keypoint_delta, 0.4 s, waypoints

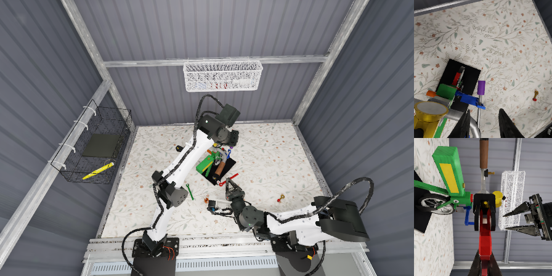R 84 686 327, -29 -2 96, -3 -100 -3, 7. L 97 609 488, 35 83 44, 91 -18 -38, 33. Camera 898, -1 77 64, 100 1 0

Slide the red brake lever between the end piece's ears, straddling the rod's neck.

R500500500500492500500507500 L514522507488510499482498510
